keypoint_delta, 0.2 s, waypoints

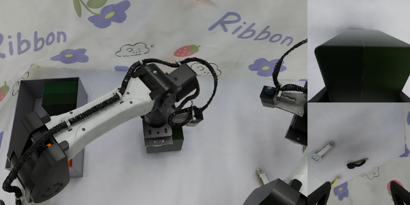R 344 609 251, 11 98 15, 45 -18 88, 93. L 7 712 272, 1 100 1, 10 1 -99, 77. Camera 826, 0 90 44, 100 0 0

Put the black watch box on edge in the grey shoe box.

R500500500498501496502499504 L460434487505503532514497490
